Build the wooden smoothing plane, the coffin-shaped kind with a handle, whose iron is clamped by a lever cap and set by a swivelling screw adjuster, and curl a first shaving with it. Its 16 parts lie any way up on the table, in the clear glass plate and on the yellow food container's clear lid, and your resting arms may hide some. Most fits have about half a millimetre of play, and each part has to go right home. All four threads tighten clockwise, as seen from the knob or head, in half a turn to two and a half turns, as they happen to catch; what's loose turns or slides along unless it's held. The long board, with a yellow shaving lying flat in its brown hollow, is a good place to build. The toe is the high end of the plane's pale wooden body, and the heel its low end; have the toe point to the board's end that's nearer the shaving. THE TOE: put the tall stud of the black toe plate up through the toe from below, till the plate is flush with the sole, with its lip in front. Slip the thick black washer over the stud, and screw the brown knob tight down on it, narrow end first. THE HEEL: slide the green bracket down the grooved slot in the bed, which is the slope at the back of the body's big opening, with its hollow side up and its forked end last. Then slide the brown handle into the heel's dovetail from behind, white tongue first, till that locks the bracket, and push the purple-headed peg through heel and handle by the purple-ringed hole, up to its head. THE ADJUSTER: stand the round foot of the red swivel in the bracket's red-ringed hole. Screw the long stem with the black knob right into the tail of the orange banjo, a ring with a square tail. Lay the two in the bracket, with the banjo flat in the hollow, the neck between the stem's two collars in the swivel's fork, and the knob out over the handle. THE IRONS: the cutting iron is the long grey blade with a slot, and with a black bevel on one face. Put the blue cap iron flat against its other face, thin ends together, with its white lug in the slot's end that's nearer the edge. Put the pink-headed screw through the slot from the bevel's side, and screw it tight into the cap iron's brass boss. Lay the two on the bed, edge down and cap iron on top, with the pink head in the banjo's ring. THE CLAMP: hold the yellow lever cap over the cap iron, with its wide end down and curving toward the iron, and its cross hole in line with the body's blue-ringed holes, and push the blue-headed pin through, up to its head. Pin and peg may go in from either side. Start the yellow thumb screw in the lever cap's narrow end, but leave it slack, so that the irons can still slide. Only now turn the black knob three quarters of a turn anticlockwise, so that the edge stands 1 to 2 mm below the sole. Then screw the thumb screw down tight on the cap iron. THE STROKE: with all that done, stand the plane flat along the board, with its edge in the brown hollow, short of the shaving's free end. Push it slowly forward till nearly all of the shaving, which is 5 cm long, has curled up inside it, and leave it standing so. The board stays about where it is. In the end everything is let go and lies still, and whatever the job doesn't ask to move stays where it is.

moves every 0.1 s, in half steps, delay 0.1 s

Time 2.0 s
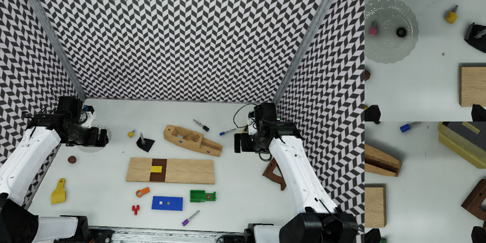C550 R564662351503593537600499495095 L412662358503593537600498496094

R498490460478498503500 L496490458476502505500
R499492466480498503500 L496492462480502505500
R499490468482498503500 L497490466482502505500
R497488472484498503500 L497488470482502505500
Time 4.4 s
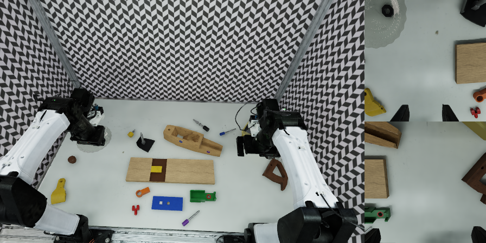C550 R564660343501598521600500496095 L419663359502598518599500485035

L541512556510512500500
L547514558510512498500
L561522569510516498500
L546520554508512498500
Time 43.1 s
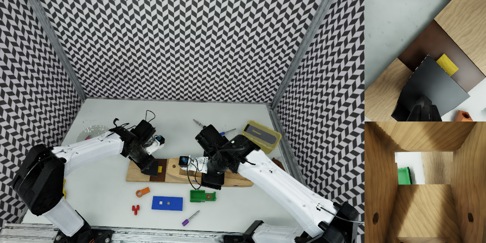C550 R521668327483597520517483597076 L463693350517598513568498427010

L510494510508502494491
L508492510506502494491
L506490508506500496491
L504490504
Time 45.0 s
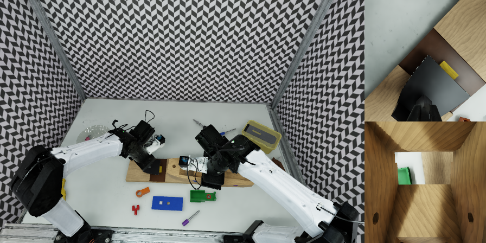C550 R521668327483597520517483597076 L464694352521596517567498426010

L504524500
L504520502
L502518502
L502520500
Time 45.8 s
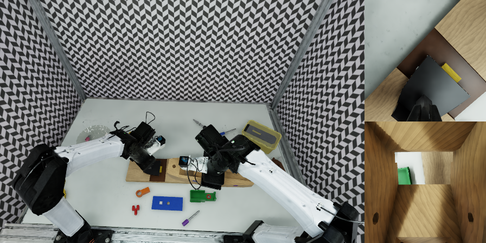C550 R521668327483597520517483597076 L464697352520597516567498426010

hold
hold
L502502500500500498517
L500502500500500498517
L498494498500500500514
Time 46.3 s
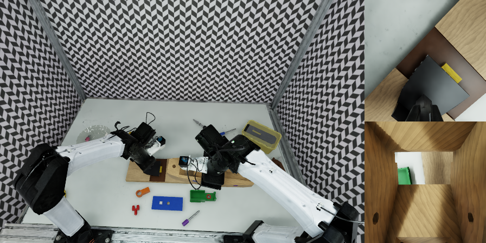C550 R521668327483597520517483597076 L464696352521596516567498426026

L494484494
L487458489
L481430485
L477402483
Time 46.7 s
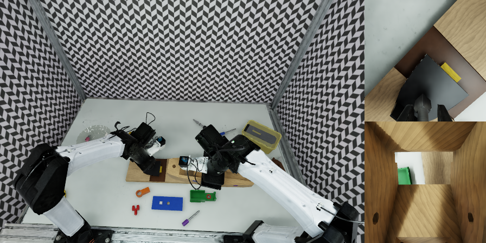C550 R521668327483597520517483597076 L463695351520597514567497426026

L477382485
L473388481
R486496511498498500490 L459426482495496488500
R475490519496496502490 L447460484489492474500
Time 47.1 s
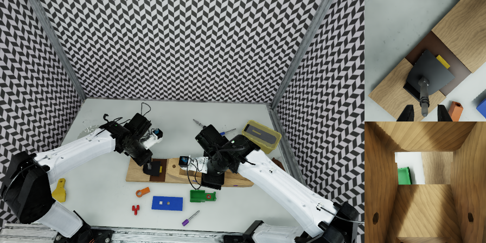C550 R521668327483597520517483597076 L462680351524595518568497427026

R452486538492494502490 L441488487488490464500
R432480555490492506490 L453504486492494460500
R442482547492492506490 L481500489499502466500
R442490545492492508490 L492496496506502462500
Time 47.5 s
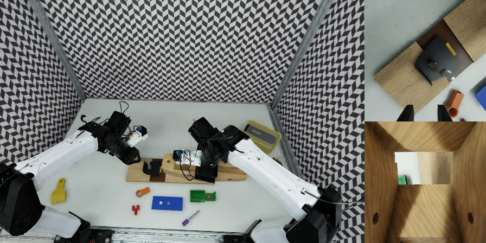C550 R513666334482597515514487598076 L451682349536592514574480436026

R440494541488490507490 L490492504512500457500
R446496536490492506490 L490492502512500465500
R440506543490492506490 L488488505516500463500
R442512539488490507490 L490488504518502461500
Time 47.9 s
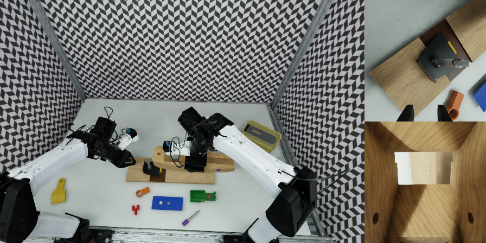C550 R506666340480597510511492599076 L448684349550585517573469438026

R447510534490492506490 L490488500516502465500
R449516532490492508490 L490486500519502469500
R459518524492492508490 L498480502523504471500
R459516524492494508490 L496482498523504473500
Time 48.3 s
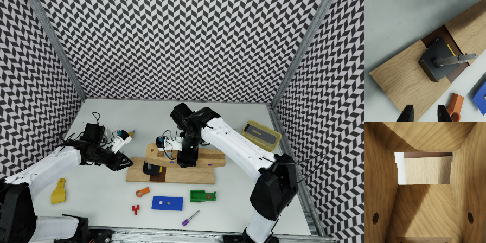C550 R499669345478597505508496600076 L444686348562576522570461440026

R461516524494494506490 L494482500521504477500
R465512522494494508490 L498480502519504479500
R471512517496496508490 L500480502517504483500
R474512511496496506490 L500482500515504485500
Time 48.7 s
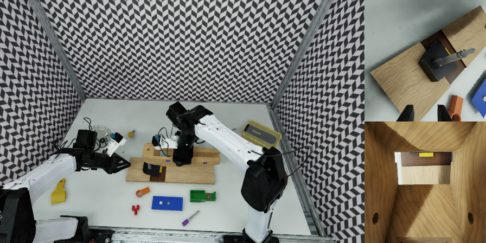C550 R495672348477597502506499600076 L442687348568568527567457440026

R478512509498496506490 L500482498515504487500
R480516509498496506490 L498484496516504489500
R480516511498496506490 L498484496516504489500
R482518507496498504490 L498484498514504491500
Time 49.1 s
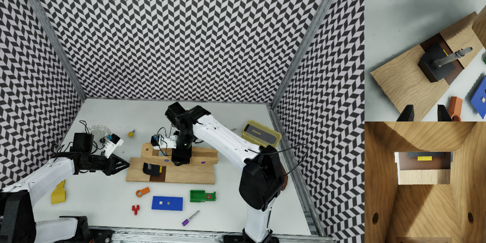C550 R494673349476597503506498600076 L441687347571564530566456439026

R484518503494498504490 L500484500512504493500
R488514501494498502490 L504484500510506496500
R490510500496498504490 L504486500510506496500
R490510500 L502486498508504498500
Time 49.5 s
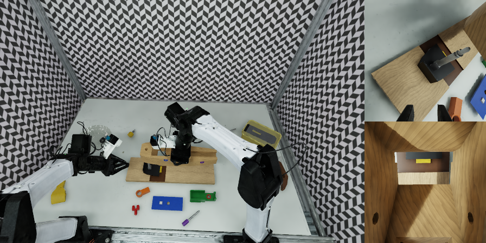C550 R493674350476597503506499600076 L441686347572562531565456438026

R490510500 L502488498508504498500
R492510498 L502490498506504498500
R494508498 L502494498
R498504498
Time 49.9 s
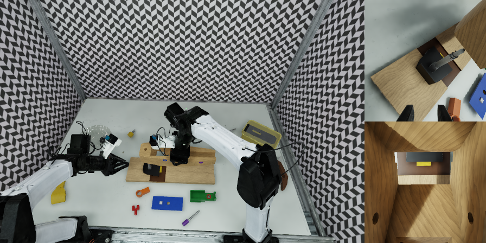C550 R492675350474597501505500600076 L441685347573560531563457435026

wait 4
R502502502
R502506504
R502510504
R502512504
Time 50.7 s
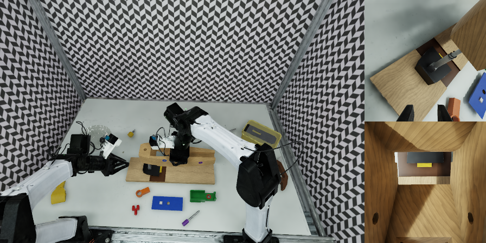C550 R492676350474596501504500600076 L441684347574560531563457435026

R504514502
R504514502
R504518504
R502520504
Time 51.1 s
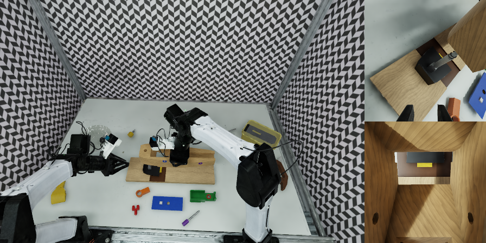C550 R492678350474597501504500600076 L441684347574560531563457435026

R502520504
R502520504
R502520504
R502520504
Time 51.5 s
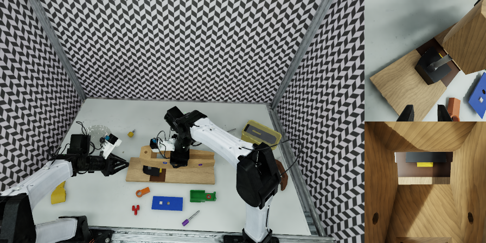C550 R492681349474597501504501600076 L441684347574560531563457435026

R500520504
R500520506
R500520506
R502520504
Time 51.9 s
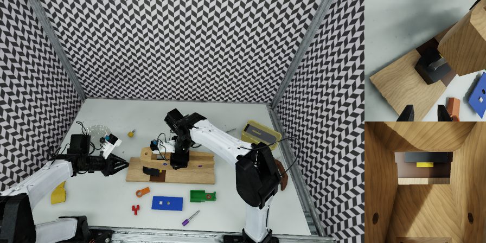C550 R492683350473596501504500600076 L441685347574560531563457435026

R504524504
R504524504
R504520504
R504520504
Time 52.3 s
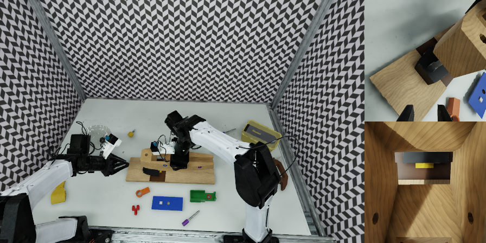C550 R492686350474596501504500600076 L441685347574560531563457435026

R502520504
R502520504
R502522504
R502522504
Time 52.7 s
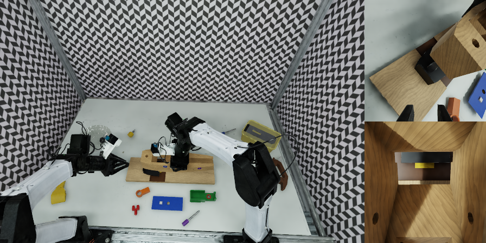C550 R492688350474596501504500600076 L441685347574560531563457435026

R504520504
R504520502
R504522502
R504520502
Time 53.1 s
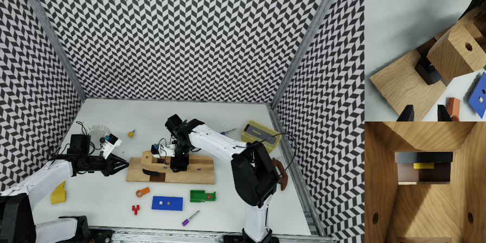C550 R492691350473596501504500600076 L441685347574560531563457435026

R504522502
R504522504
R504520504
R504522504
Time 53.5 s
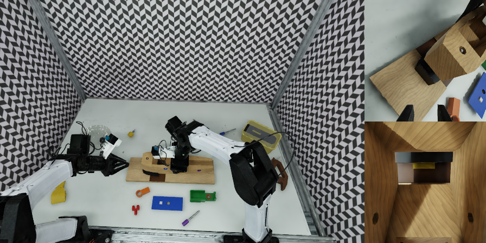C550 R492693350474596501504500600076 L441685347574560531563457435026

R504522504
R502520504
R502520504
R502522504
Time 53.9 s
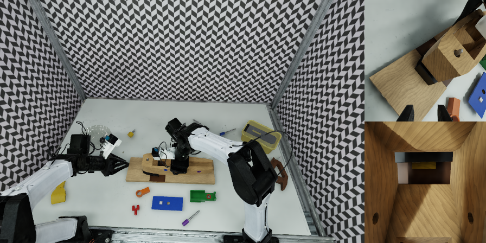C550 R492696350474596501504500600076 L441685347574560531563457435026

R504520502
R504522502
R504522502
R502520504
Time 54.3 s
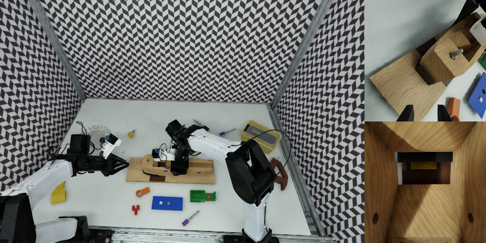C550 R492698350473596501504500600076 L441685347574560531563457435026

R504522502
R504522504
R504520502
R502516504
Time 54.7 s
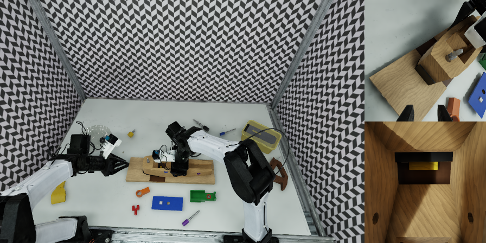C550 R492701350474596501504500600076 L441685347574560531563457435026

R502510504
R504510502
R504510502
R504510504
R504510502
R504508502
R504508502
R502508502
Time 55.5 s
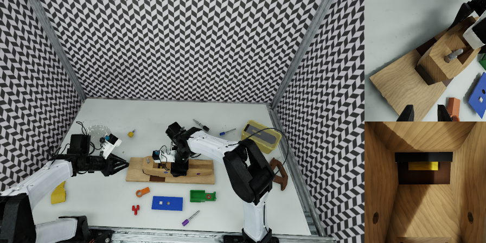C550 R492701350473596501504500600076 L441685347574560531563457435026

R504508502
R504508502
R502508502
R502506502
R502504502 L487496521502500508512
R502500502 L476494541503500516512
L461492564505500526506
L451494572507504532500
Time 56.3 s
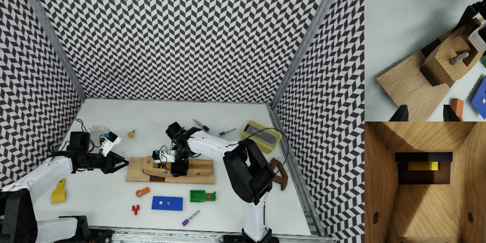C550 R492701350473596501504500600076 L439683353571563532565460436037

L445498570508506536500
L458504544503506528500
R502500502500500500516 L456510540501508528500
R502500502500500500516 L450512542499510532500
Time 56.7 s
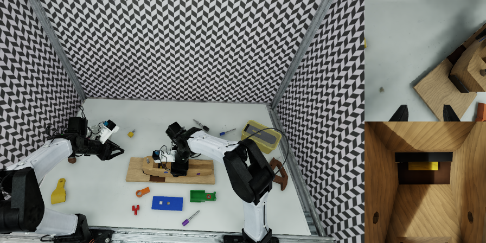C550 R492701350473596501504500600076 L432682363562571534569471434037

R502500502500500500515 L439512559500510536500
R504500490 L454510540501508528500
R505494488 L451516532497510528500
R507488488 L445520532495514530500
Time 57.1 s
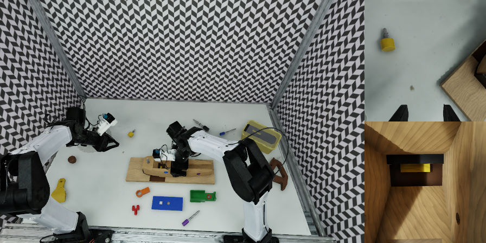C550 R491701352472596503505499600091 L424682371552579533571481432037

R509482488 L432520549494516534500
R514464489 L426526549494518536500
R518446491 L424530539490520536500
R518428493 L427532531490520536500
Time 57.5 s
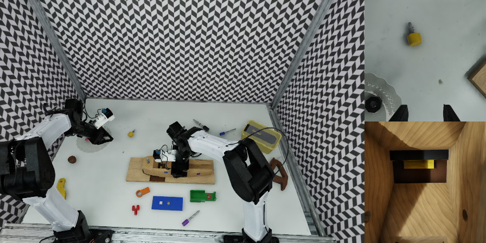C550 R493701350474597500505502600091 L414684382541586529569492428037

R520404495 L425540527486522535500
R522386493 L425546523484524535500
R526382491 L425548521483524533500
R535386482508500498500 L440550509483520527500
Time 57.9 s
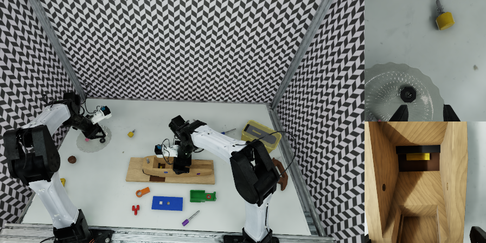C550 R495690352473596501506500600091 L402689390529593523563499422037

R545390474512504495500 L458548500485518521500
R553396470516506493500 L470544497487516517500
R555404470520510493500 L482532497490512510500
R555420470520512493500 L488520497492508508500
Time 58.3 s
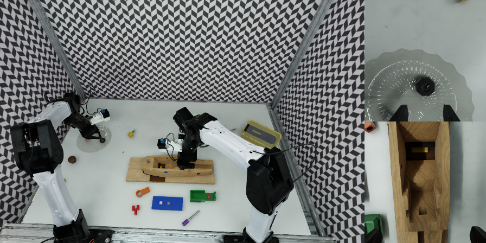C550 R500676349474596509507493599091 L397695391523596517558501418037

R553438468518512493500 L494512494494506504500
R549454468512512491500 L496508496496504502500
R541464474510510494500 L498510494494504502500
R531472481508508494500 L498510494494502502500
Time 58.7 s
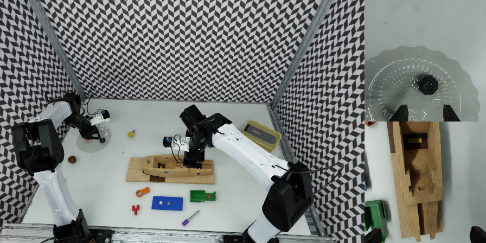C550 R506668347476595519512484598091 L396696391521596516556501417037

R527476479506508496500 L500510494
R525476479506506496500 L500508496
R525476479508506498500 L502504498
R525474479508506498500
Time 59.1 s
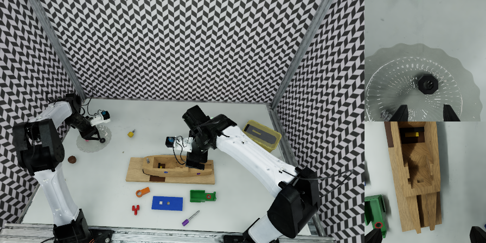C550 R509667346478595522514481597091 L396697390521597514556500417037

R525474481508506498500
R523474483508508498500
R521478483506506498500
R517482483504504498500
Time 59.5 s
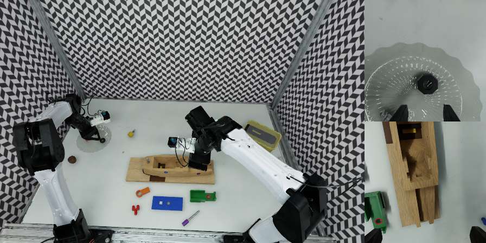C550 R511664345479594525516478596091 L396697390521597514556500417037

R513486485
R511488485
R511488485
R511488487
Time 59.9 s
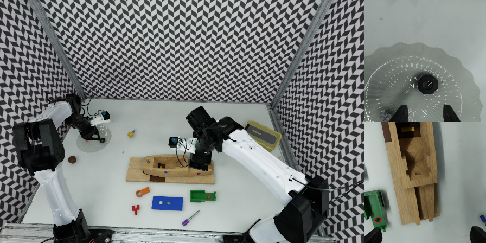C550 R512664345479594526517477596091 L396697390521597514556500417037

R509488488
R506492492
R502498494
hold
